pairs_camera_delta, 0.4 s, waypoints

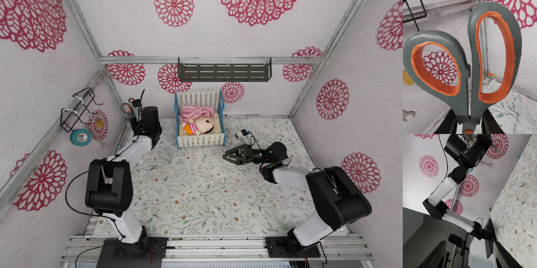R 107 85 661, -100 -5 -4, -6 36 93, 57. L -331 -78 786, -73 -35 58, 68 -43 60, 30. Camera 804, -1 -64 -77

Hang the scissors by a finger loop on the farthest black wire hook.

R: position x=+11 y=-1 z=-2 rotation rx=-0.3 ry=+1.4 rz=+1.6 grip=+1 | L: position x=-56 y=-20 z=+6 rotation rx=-4.5 ry=-21.0 rz=-5.0 grip=-30
